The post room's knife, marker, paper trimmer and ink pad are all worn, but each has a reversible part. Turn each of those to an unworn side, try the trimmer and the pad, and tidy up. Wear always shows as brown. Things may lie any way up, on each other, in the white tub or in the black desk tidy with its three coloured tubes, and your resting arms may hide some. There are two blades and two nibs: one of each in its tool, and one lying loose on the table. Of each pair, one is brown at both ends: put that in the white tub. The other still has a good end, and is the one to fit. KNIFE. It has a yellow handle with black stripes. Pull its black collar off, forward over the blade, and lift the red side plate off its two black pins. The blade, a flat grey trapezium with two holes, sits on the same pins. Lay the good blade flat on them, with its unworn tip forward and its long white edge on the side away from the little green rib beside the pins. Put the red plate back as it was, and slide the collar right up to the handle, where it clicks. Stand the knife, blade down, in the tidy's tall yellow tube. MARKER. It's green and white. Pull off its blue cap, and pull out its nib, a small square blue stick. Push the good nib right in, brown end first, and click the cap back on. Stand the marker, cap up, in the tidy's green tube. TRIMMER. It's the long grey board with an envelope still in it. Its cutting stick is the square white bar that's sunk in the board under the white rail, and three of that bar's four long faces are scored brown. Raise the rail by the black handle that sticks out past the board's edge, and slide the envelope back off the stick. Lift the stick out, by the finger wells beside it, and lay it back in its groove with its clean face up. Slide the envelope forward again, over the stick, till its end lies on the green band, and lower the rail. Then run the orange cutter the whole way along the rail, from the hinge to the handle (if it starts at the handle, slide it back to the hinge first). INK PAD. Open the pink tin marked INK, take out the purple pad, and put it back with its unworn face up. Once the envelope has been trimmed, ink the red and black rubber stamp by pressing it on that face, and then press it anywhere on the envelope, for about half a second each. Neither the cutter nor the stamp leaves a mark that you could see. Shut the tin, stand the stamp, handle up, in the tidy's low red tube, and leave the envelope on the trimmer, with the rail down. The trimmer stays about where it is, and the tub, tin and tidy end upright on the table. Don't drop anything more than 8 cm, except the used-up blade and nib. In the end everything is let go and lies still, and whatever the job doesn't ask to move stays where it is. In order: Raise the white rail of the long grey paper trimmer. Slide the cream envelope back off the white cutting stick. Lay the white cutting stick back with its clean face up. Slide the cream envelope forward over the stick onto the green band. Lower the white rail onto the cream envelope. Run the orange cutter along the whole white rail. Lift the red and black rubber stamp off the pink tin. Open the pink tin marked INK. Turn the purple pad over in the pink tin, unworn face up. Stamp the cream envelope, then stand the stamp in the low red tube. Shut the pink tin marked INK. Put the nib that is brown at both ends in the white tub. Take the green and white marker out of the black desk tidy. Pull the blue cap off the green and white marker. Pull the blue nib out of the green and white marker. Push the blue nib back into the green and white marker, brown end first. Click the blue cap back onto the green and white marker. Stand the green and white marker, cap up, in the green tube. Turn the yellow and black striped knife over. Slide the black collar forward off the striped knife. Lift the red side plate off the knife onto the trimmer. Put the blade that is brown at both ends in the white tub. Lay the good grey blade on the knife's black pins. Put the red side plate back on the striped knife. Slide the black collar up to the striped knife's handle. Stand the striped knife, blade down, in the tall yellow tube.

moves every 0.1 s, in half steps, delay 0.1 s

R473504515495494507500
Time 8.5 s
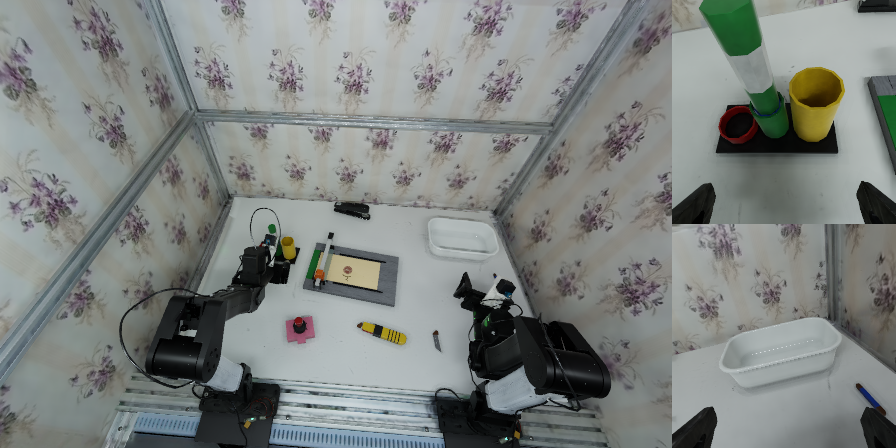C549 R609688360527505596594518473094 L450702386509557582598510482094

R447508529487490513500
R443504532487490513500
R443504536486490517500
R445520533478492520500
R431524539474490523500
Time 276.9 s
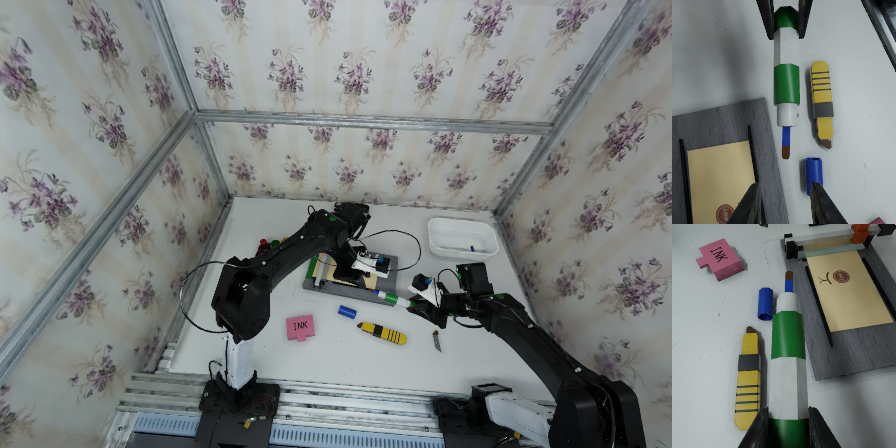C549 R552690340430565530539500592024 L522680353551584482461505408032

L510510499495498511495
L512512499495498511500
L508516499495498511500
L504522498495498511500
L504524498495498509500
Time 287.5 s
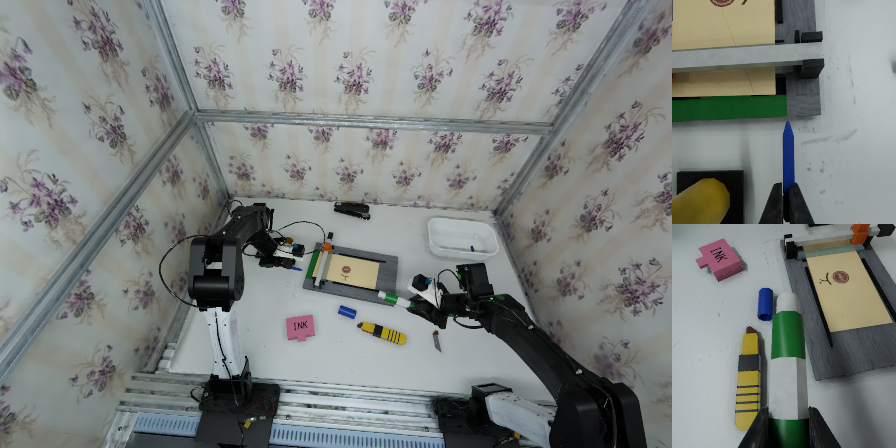C549 R552690340430565530539500592024 L462706381548587492476504403006

L472572505492502501495
L482566504492504501495
L490552501494502501495
L494532499
L498522498
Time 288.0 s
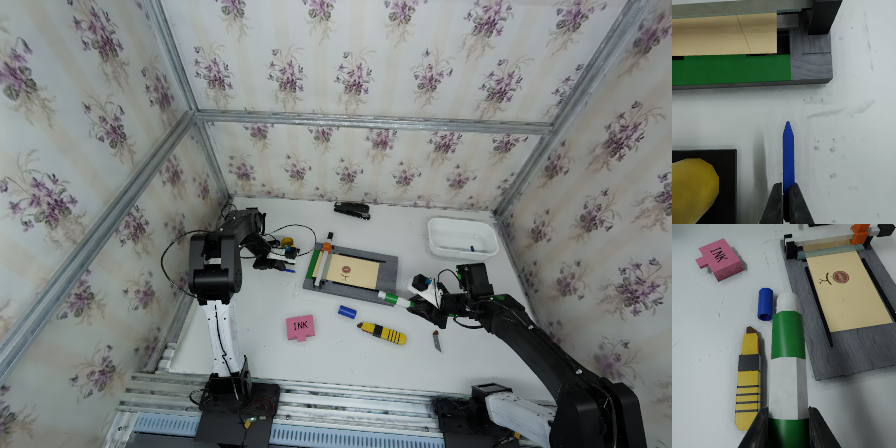C549 R552690340430565530539500592024 L457713383548587491477503403006

L498520496494502503495
L499528494494500501495
L499538494494500501495
L500540496494500501495
L500538498
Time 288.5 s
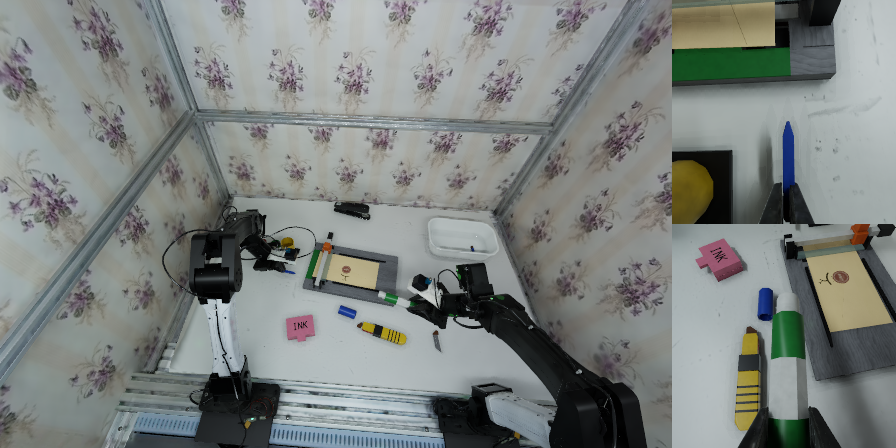C549 R552690340430565530539500592024 L456716383548587490476502403006

L500530500
L500526498
L500520496
L500516496
L500514496496500500520
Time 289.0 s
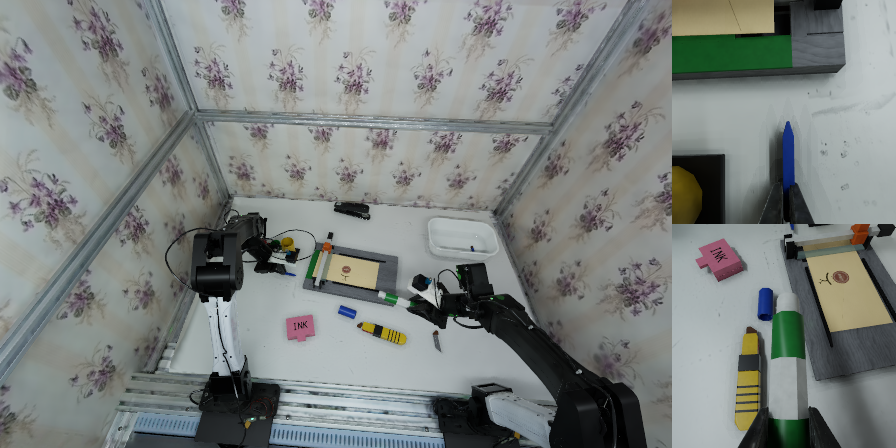C549 R552690340430565530539500592024 L456719384548587490476502403006

L499514494496500500520
L499514494496500500516
L499512494
L500510496
L500506496
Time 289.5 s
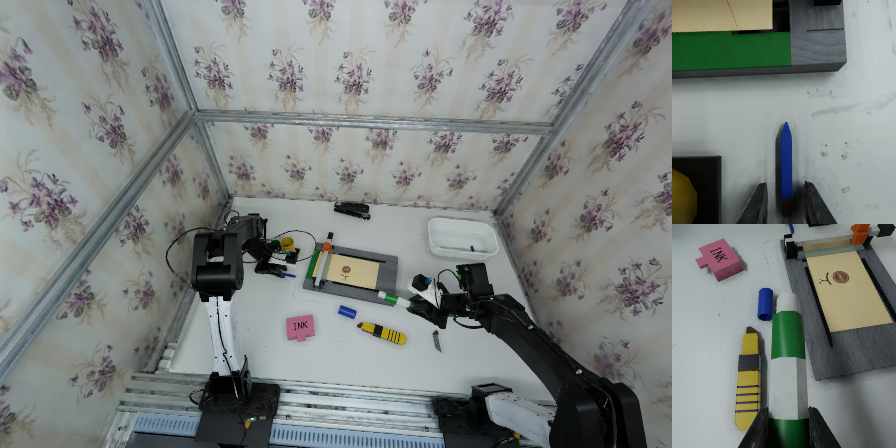C549 R552690340430565530539500592024 L456720383548587490476502403025

L498486498
L496468498
L486442501
L478418504
L481426508
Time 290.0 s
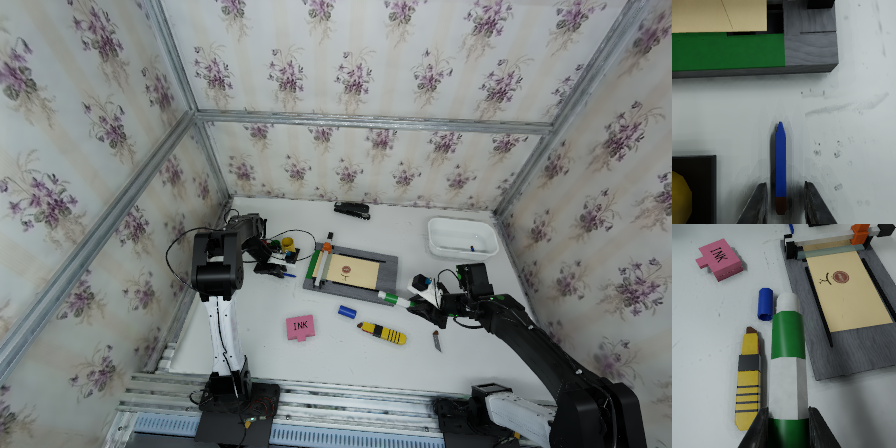C549 R552690340430565530539500592024 L456718383548587488476500403025

L488444499
L497460494
L502462498
L500464502
L500464504506502501500
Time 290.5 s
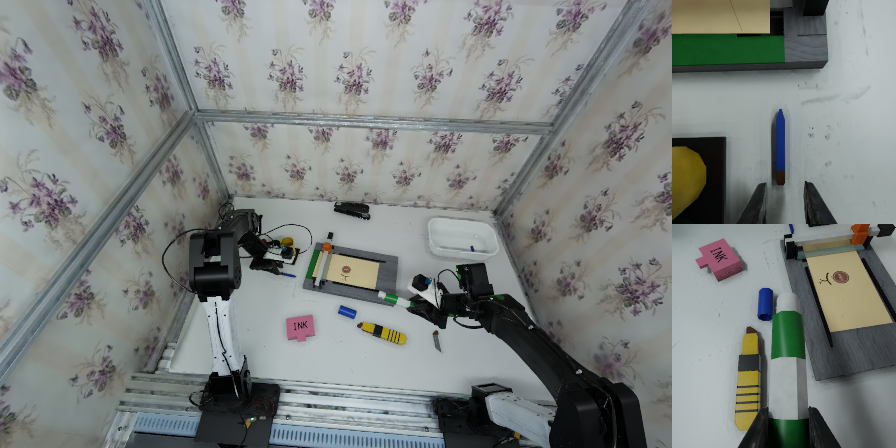C549 R552690340430565530539500592024 L454714383548587487477498403025

L501466506506500501500
L501474506
L502488502
hold
L502506500
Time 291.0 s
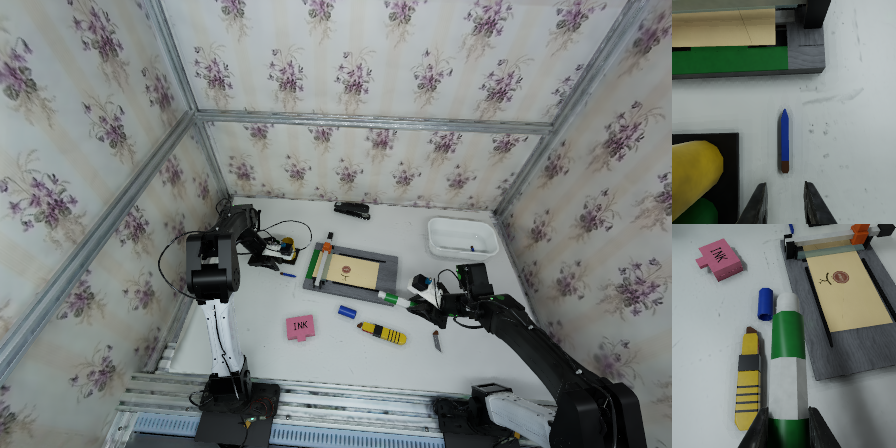C549 R552690340430565530539500592024 L453709384548587489476501403025

L500506500
L500506500
L500506500
L500504500
L500506500
L500504500
L500504500
L500504500
L504502500491488507500
L506500499483476514500
L508498499478464518500
L510498495474458521500
L507498493472454523500
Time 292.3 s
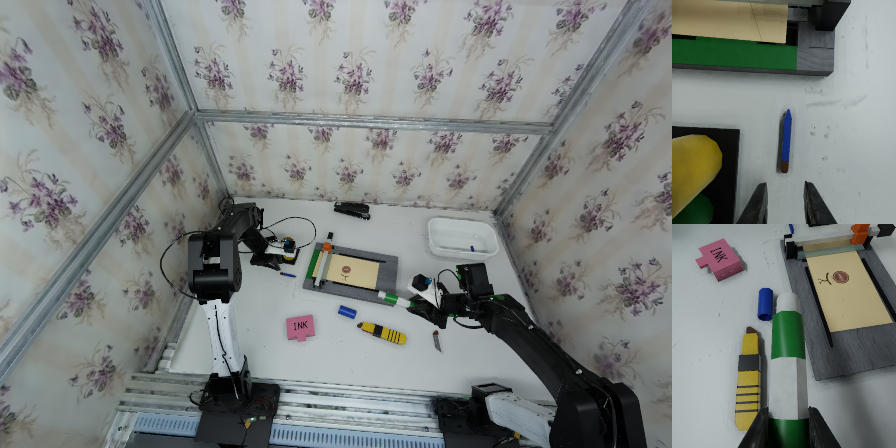C549 R552690340430565530539500592024 L454709384544589489487494401025

L503496494474452525500
L504494496474450527500
L504496496476450526500
L504494498479448528500
L502494496481448528500
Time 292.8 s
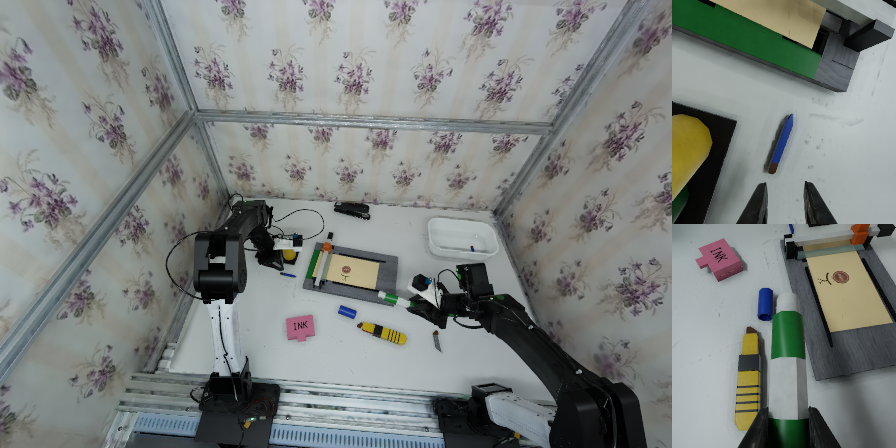C549 R552690340430565530539500592024 L456708383534593486516479403025

L502494496483448528500
L502494498485448528500
L502492500487446527500
L502490502489446527500
L502492500491446529500
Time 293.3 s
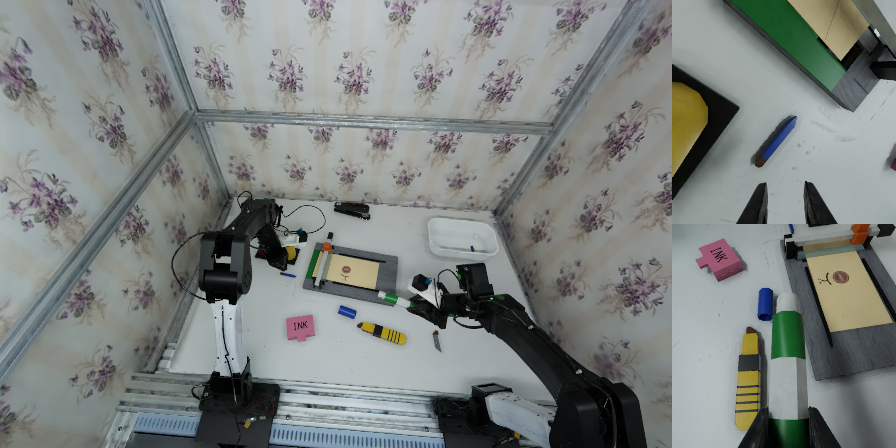C549 R552690340430565530539500592024 L458708382523596484547474416025

L502492500491446529500
L502492500493446529500
L500490502495446529500
L500494502497446528500
L500494502499444528500
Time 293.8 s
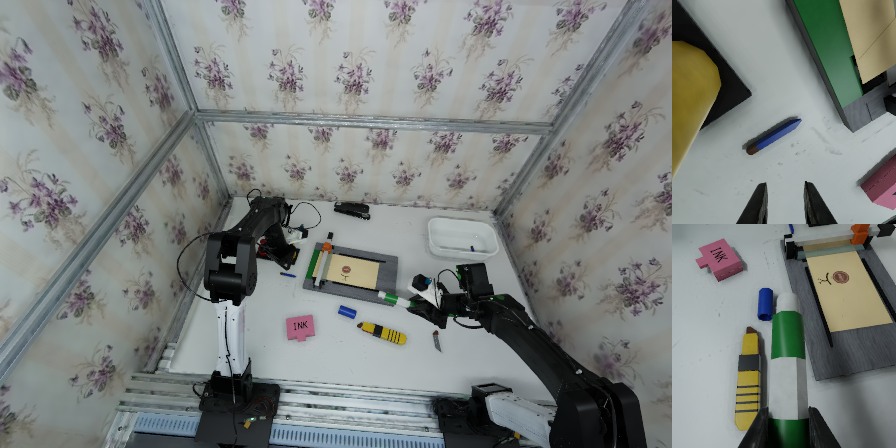C549 R552690340430565530539500592024 L459707382512598483574480436025

L500494502501444528500
L500494502503444528500
L498492504505444530500
L499490506507444529500
L501490506509444529500
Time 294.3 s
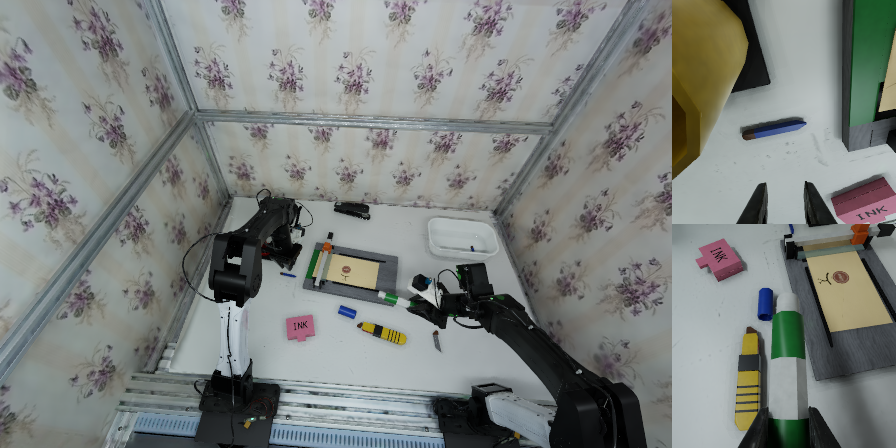C549 R552690340430565530539500592024 L461707381502599484593492463025

L499492506511444527500
L498492504511444527500
L496492504513444527500
L497492506515446529500
L499490506517446529500
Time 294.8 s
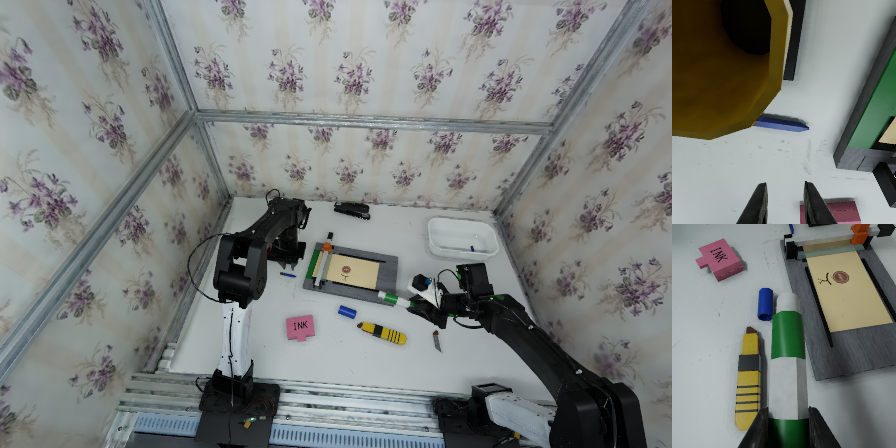C549 R552690340430565530539500592024 L463706380492599486600507494025

L497490506519446528500
L497490508521444526500
L495492509523444526500
L495492509523444526500
L495492507525446526500
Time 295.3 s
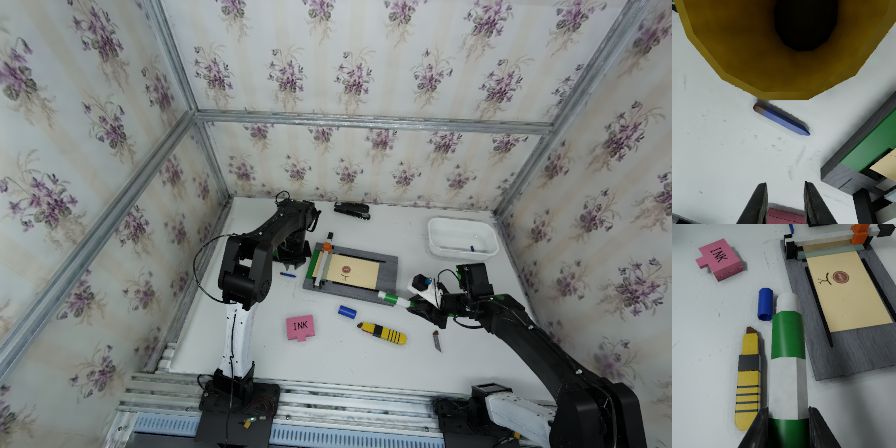C549 R552690340430565530539500592024 L465706380482598490595520526025

L495492507527446526500
L493494507529448525500
L493496507528446523500
L491498507530448523500
L491498507532448523500
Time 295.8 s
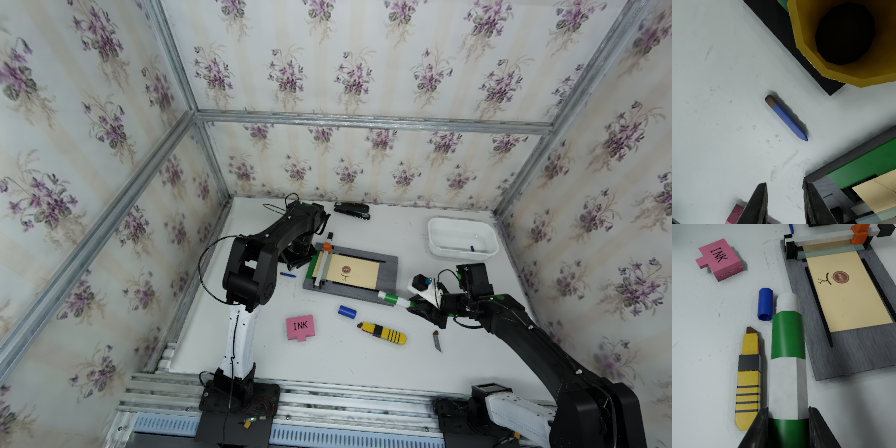C549 R552690340430565530539500592024 L466705380473596495579525556025

L490500505534448523500
L493500507536448521500
L491500507538450520500
L491498509540450518500
L489500511542450518500
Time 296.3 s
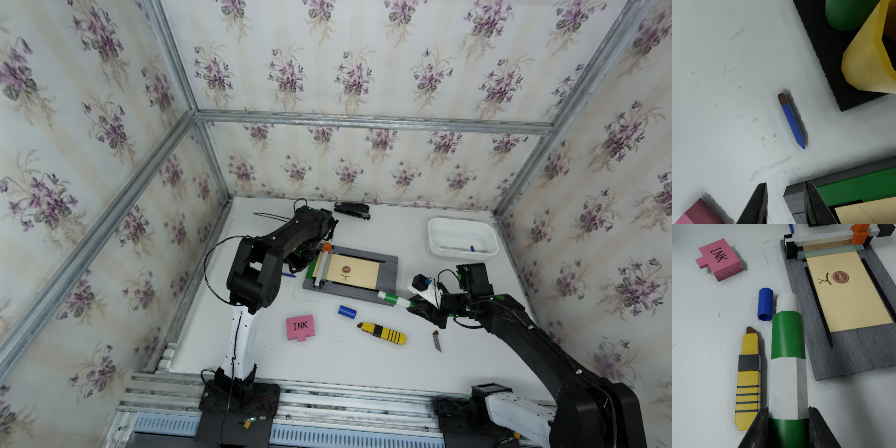C549 R552690340430565530539500592024 L468706379464593500556522580025

L491500511542450518500
L489502513540458514500
L487506511533466513500
L485510509529472511500
L485510511529474511500
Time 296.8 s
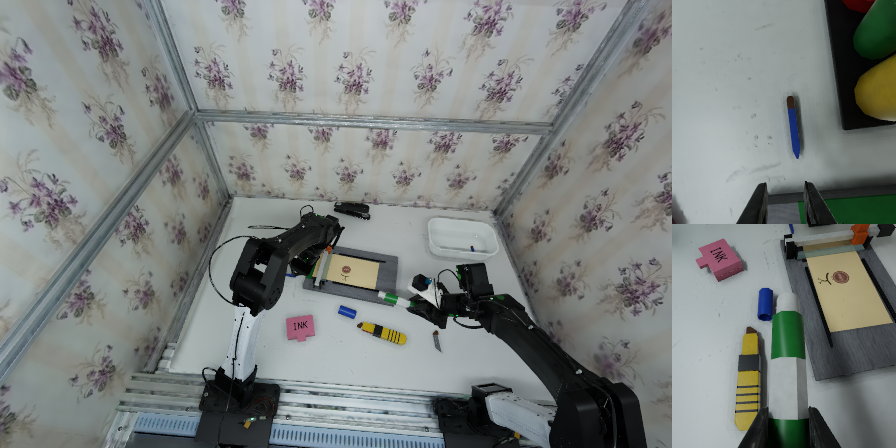C549 R552690340430565530539500592024 L468709379457590506533509594025

L487504511523482510500
L489500509517490508500
L489496509513494509500
L488496505509498509500
L488494505507500507500
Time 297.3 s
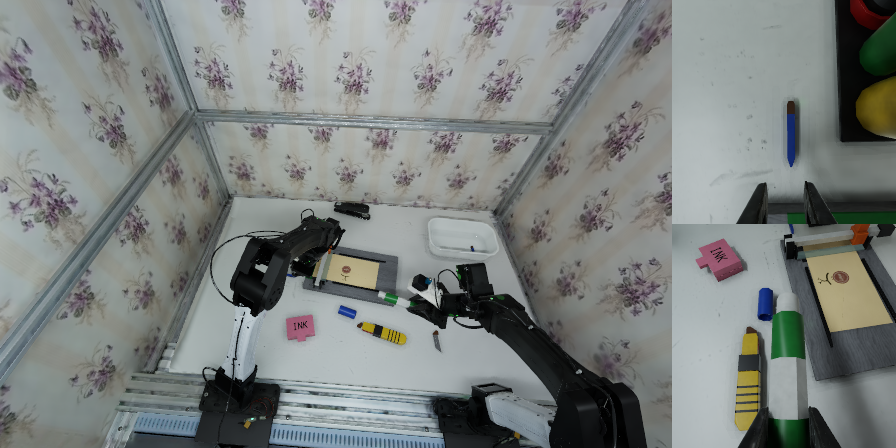C549 R552690340430565530539500592024 L468710380455589509523502597025

L488496503505500508500
L490496503505500506500
L494494503
L498494502
L500494502
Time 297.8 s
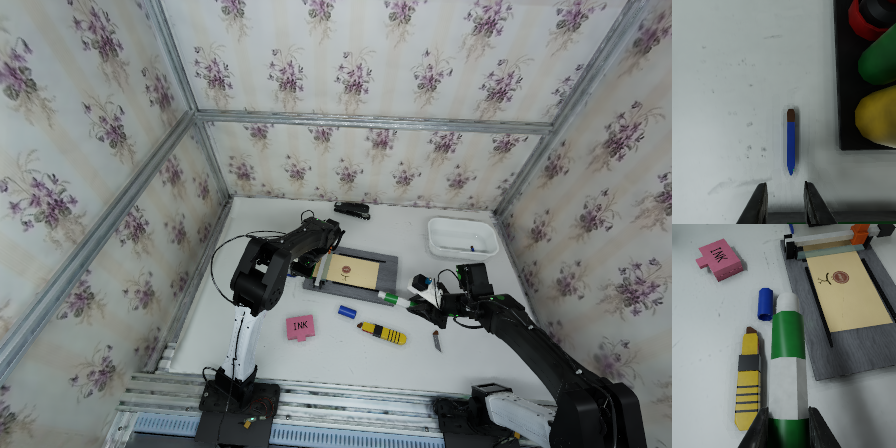C549 R552690340430565530539500592024 L466710380452587511523500597025

L502496502
L502496500
L502496500
L502496500
hold
hold
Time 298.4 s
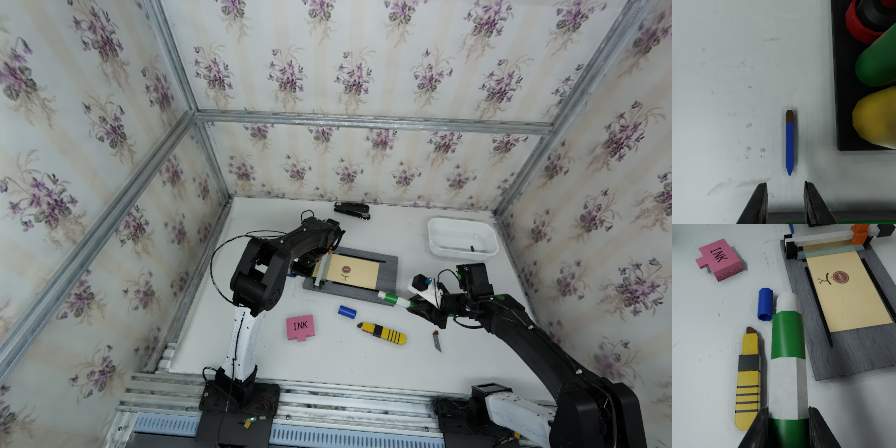C549 R552690340430565530539500592024 L466710381452587512523500597025

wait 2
L494522503
L487544507
L485556509498502500500
L485560511
L489554513
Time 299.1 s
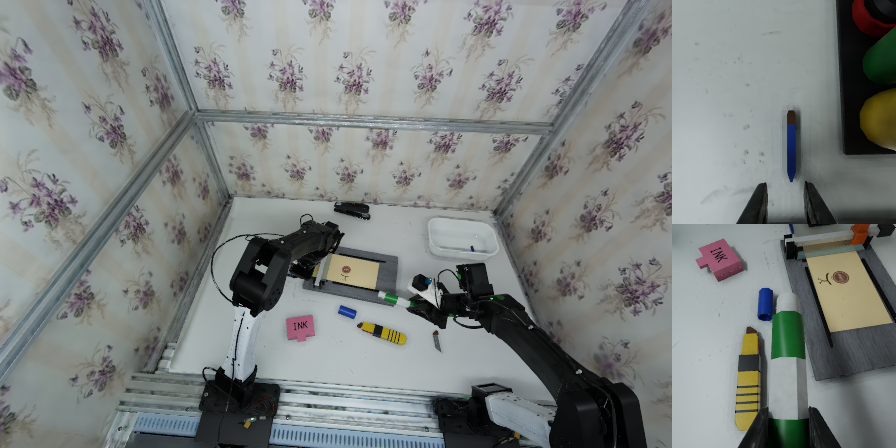C549 R552690340430565530539500592024 L466713381453587513523498597025

L491556507
L492548503494502503500
L490540499494502505500
L490532499492502505500
L490530499492502505500
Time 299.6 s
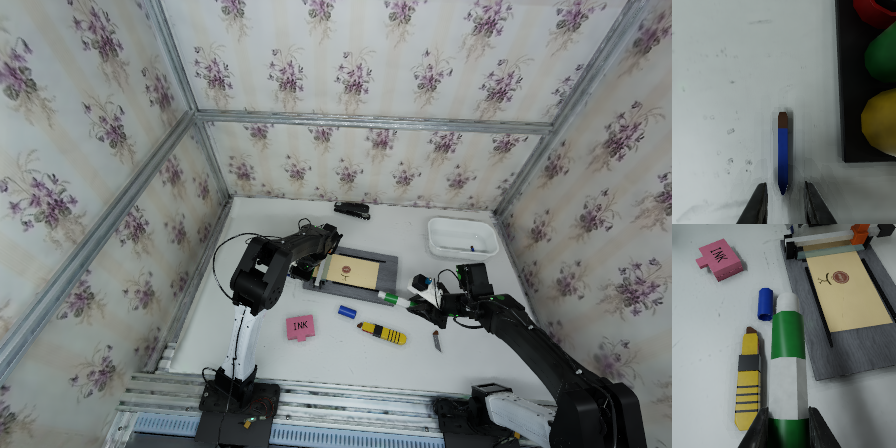C549 R552690340430565530539500592024 L465717382454588515523496597025

L490528497492502505500
L490528497492502505500
L490524497492500505495
L490516497494500505495
L494506499498500502495
